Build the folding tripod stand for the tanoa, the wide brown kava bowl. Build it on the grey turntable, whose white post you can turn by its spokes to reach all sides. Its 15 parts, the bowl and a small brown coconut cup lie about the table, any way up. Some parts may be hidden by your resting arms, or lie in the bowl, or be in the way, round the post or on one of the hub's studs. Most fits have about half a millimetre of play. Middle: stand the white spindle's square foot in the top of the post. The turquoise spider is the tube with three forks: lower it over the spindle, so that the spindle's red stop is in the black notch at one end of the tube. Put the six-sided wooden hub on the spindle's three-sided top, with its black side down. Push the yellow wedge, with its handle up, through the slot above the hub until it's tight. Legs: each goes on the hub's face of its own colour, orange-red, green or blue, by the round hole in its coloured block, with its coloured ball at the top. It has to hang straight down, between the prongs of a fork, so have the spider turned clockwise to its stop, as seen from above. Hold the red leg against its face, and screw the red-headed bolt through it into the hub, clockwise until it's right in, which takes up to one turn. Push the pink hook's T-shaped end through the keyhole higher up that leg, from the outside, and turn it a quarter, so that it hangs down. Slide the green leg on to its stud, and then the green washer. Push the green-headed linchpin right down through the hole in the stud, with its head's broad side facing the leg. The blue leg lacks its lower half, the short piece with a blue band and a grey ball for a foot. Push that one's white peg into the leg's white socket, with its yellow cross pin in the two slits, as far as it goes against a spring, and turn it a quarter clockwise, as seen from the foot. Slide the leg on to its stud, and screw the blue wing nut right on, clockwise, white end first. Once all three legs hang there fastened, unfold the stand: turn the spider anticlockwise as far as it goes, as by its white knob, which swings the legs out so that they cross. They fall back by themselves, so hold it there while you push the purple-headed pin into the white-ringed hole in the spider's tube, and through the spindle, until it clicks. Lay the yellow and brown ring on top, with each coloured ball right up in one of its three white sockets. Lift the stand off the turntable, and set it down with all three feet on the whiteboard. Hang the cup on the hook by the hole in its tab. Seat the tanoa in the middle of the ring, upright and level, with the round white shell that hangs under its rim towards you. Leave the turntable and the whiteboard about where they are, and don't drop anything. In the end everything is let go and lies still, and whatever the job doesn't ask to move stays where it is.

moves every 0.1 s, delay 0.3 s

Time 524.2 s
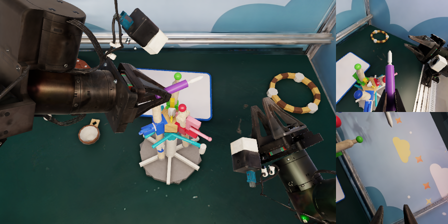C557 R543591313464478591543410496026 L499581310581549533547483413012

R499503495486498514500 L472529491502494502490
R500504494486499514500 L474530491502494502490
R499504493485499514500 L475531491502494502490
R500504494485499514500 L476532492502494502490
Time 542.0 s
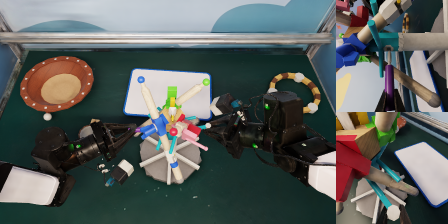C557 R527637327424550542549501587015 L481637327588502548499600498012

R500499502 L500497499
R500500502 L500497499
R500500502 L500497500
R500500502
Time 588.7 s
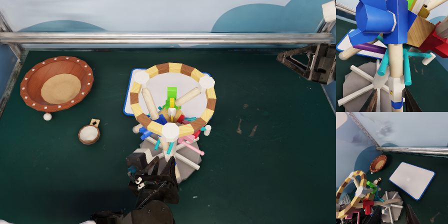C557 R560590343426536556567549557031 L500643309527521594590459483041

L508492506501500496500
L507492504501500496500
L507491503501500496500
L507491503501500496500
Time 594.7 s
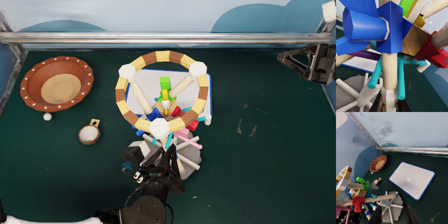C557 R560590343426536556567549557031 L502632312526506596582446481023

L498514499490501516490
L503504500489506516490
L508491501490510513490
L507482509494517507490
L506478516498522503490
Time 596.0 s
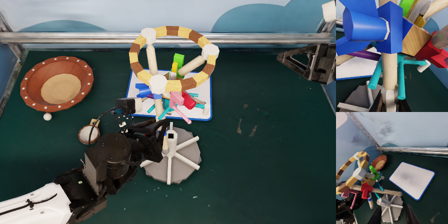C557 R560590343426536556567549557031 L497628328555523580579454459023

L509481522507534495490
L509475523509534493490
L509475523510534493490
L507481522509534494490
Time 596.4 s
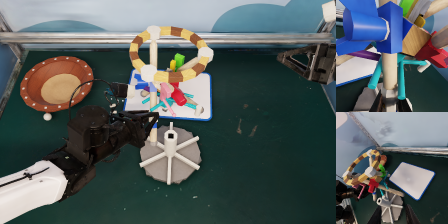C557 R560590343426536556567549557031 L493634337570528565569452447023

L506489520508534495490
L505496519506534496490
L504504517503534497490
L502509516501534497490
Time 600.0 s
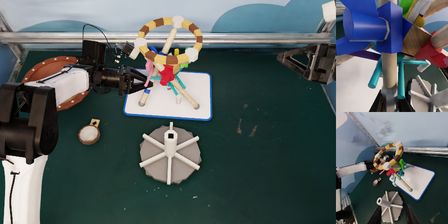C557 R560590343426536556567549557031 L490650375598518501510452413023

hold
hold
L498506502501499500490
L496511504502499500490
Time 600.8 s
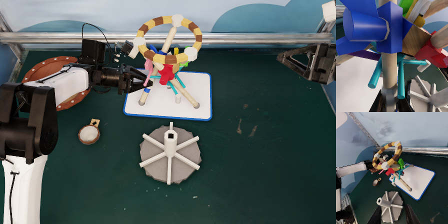C557 R560590343426536556567549557031 L489649375598518500509453412023

L499515501
L499513501
L500511501501500501490
L501511499500499503490
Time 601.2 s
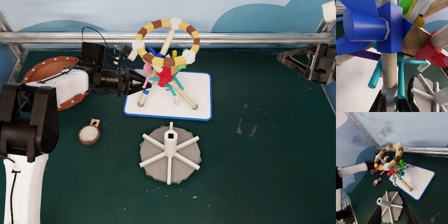C557 R560590343426536556567549557031 L488653375598518501509453412023

L502512497500499505490
L502512496499498506490
L502512497499498507490
L501510499499497506490
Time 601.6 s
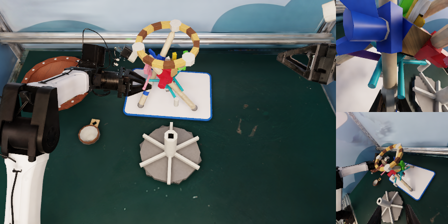C557 R560590343426536556567549557031 L488654375598518501509454412023

L501509500499497506490
L501508500498497505490
L501507500498497505490
L501507501498497505490
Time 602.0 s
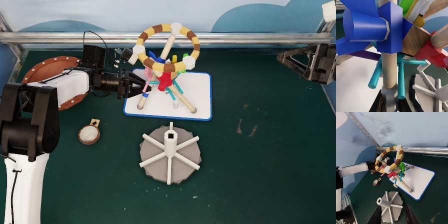C557 R560590343426536556567549557031 L488655374598520500509454412023

L501507500498497505490
L501507500498497505490
L501506500498497504490
L501505499498498504490
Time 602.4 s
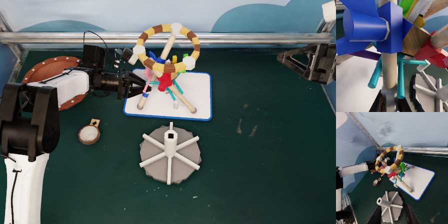C557 R560590343426536556567549557031 L488656375598520501510455411023

L500505499498498503490
L500505499498499502490
L500505499
L500505499
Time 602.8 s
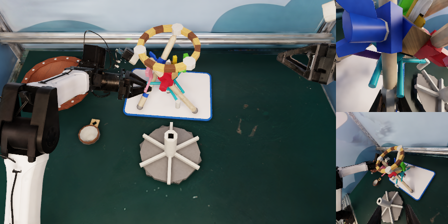C557 R560590343426536556567549557031 L488656375597522502512455411023

L500505499
L500505499
L500505499
L500504499
L499504499
L499503500
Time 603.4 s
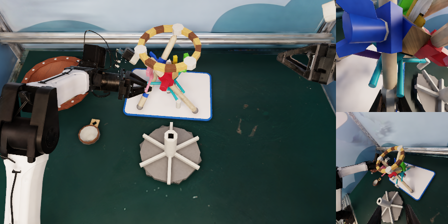C557 R560590343426536556567549557031 L488656375597523502513455412023

L499503500
L499503500
L500503500
L499503500
L499503500
L499503500
L500503500
L500503500
L500503500
L500502500
L500503499499500500516
L500503498499500500516
L494503497498501500514
L488501496
L480498497
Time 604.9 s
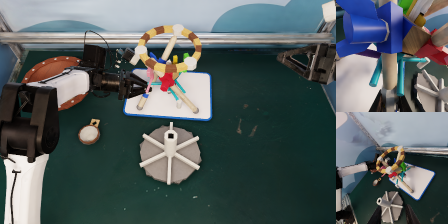C557 R560590343426536556567549557031 L488656374597524502513454412030

L475493500503501499500
L472490503504500498500
L474489503504500497500
L480492501503501497500
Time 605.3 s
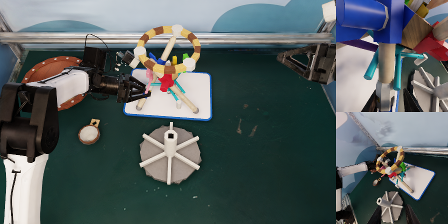C557 R560590343426536556567549557031 L486658372597526500513450415037

L485492500504502496500
L488492502504502496500
L489496502503502496500
L488498503503501496500
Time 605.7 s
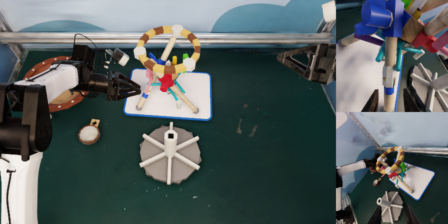C557 R560590343426536556567549557031 L479656373596527502516451414037

L488500504502501496500
L488504503501501496500
L491504503501501496500
L494505502501501496500
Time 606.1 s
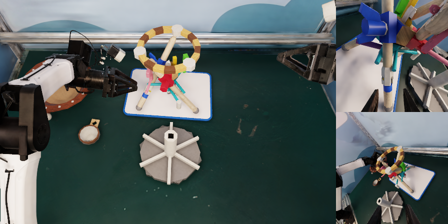C557 R560590343426536556567549557031 L477652373596527502515454413037

L496506502501501495500
L497505502501501495500
L496505503501500495500
L496506503501500496500
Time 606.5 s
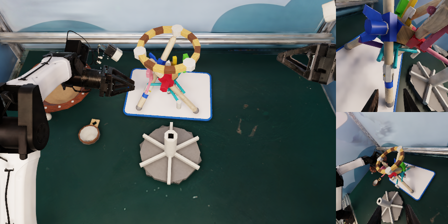C557 R560590343426536556567549557031 L475652374596527502515454412037

L497506503501500496500
L497505502
L499502501
hold
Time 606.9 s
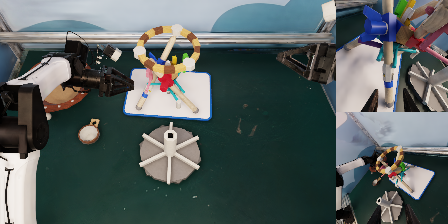C557 R560590343426536556567549557031 L475652374597525502514454412037

hold
hold
hold
hold
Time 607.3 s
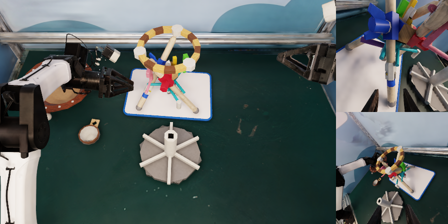C557 R560590343426536556567549557031 L474653374597523502513454412037

hold
hold
hold
hold
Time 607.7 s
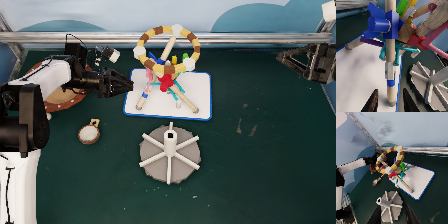C557 R560590343426536556567549557031 L474654374597523502513454412037

L496499493496499507500
L491500487492498513500
L485496481490496521500
L480487479490495526500
L476478478492495528500
L473475478494495529500
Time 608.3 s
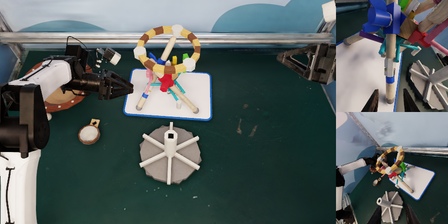C557 R560590343426536556567549557031 L473656372596528501515450415037

L472482476493494530540
L472489474492494530540
L472493474491493530532
L471495474491493530512
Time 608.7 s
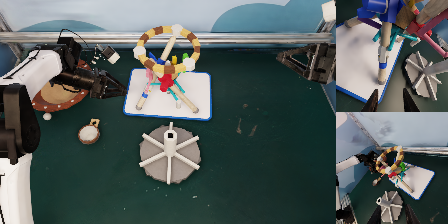C557 R560590343426536556567549557031 L468651367587549502530449419047

L471495474492492531506
L470495474493492531500
L471496474494492531500
L472497475495492531500
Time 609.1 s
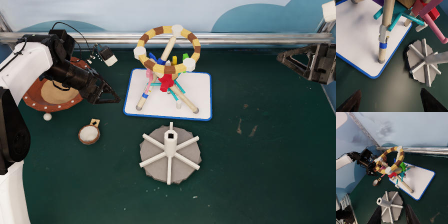C557 R560590343426536556567549557031 L461649360572570502547454425088

L471500476496492531500
L470501477497492532500
L469503478498492531500
L469503478499492531500
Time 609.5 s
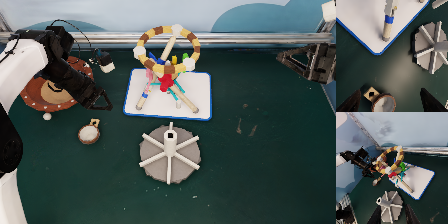C557 R560590343426536556567549557031 L454649353551586501562464430088

L471505480500493529500
L475505483501494526500
L480501491503495519500
L483501494504496516500
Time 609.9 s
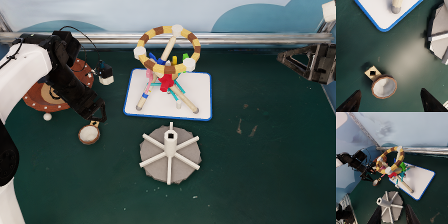C557 R560590343426536556567549557031 L448652345527596498572479434088

L485500496505496514500
L487499496504497513500
L490496499504498510500
L492495501505498508500
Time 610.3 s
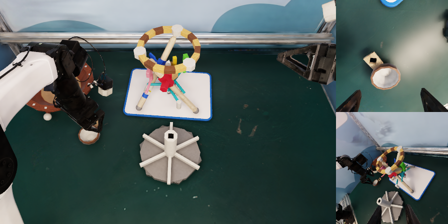C557 R560590343426536556567549557031 L444656340511599496576489436088

L492497500504498507500
L493498499503498506500
L494498500503498506500
L494498499503498506500
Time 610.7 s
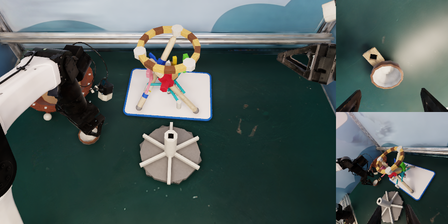C557 R560590343426536556567549557031 L442658339505600496577494437088

L494497500503499505500
L494495501504499505500
L495492503504499504500
L495491502504499504500
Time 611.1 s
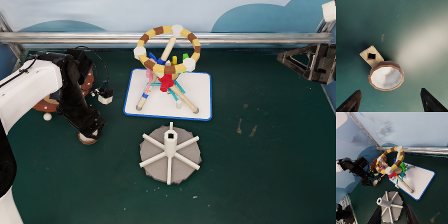C557 R560590343426536556567549557031 L442660338503600495578495437088

L495490502504499504500
L494490502504499504500
L495491501503499504500
L497495501502499503500
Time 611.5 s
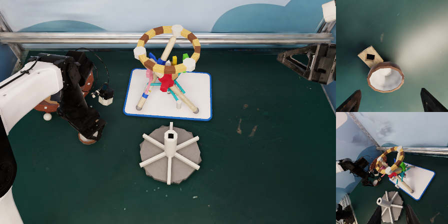C557 R560590343426536556567549557031 L442661338503600495578495437088

hold
hold
hold
hold
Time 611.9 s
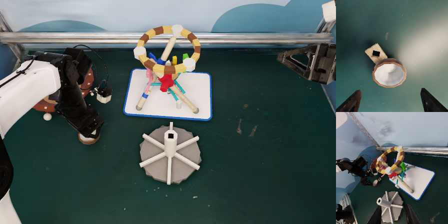C557 R560590343426536556567549557031 L441659338500600499578499438088

hold
L501509503501500499500
L501517506503500499500
L501517507503500499500
L501518506
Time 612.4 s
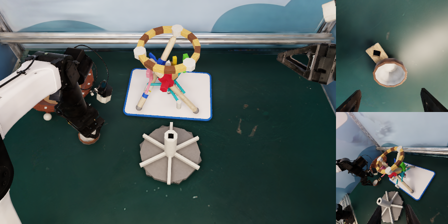C557 R560590343426536556567549557031 L441659338499600499578500438088

L501517506502500499500
L501518503
L500517502
L500517502499500500500
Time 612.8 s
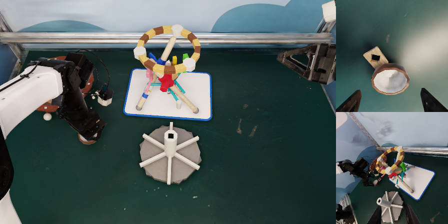C557 R560590343426536556567549557031 L441663338500600501578501438088

L500517501
L500516501
L500519499
L500520498496500500500
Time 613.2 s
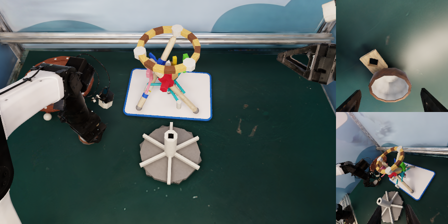C557 R560590343426536556567549557031 L441666338500600502578501438088

L500519498496500500500
L500516499497500500500
L500513499
L500512499
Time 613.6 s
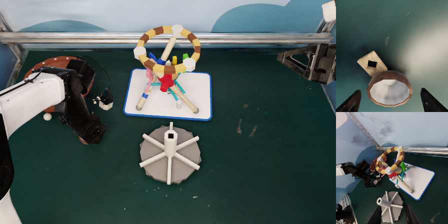C557 R560590343426536556567549557031 L441668338500600502578501438088

L500511499
L500510500
L500510499
L499507499
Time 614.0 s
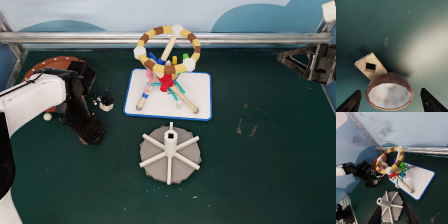C557 R560590343426536556567549557031 L441669338500600501578501438088

L499503500
hold
hold
hold
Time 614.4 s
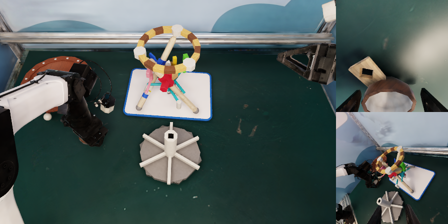C557 R560590343426536556567549557031 L441671338499600500578500438088

L500500500500500500460
L500499500500500500460
L500500500500500500460
L500500500500500500460
L500500500500500500460
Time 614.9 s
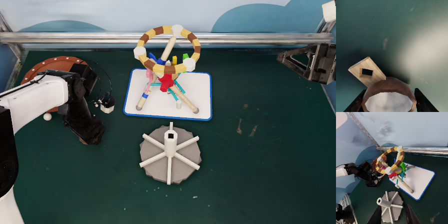C557 R560590343426536556567549557031 L441671338499600500578500438065

L500500500500500500460
hold
hold
hold
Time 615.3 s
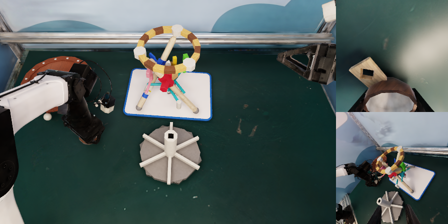C557 R560590343426536556567549557031 L441671338499600500578500438061

hold
L499487499499500501490
L499474498
L504464506508502502490
L510459514517503502490
L517460515525505502490
L522462516530506502490
L523469514532505501490
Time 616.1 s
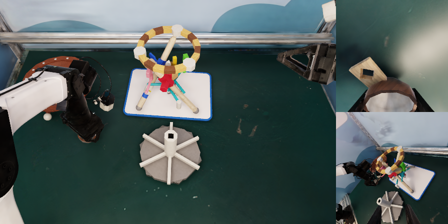C557 R560590343426536556567549557031 L441668338498600500578501437061

L523472516533504501490
L523472517534503499490
L524469520536503498490
L525467521538502496490
